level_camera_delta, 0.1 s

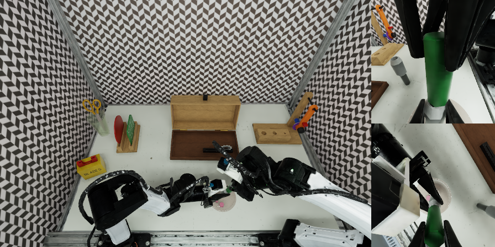R 157 681 272, -39 89 23, 50 -1 87, 22. L 142 757 280, 96 22 15, 13 12 -98, 26. Camera 879, -1 77 63, 100 2 0

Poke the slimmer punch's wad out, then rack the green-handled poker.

R500496499499500501478 L498506500499499503474
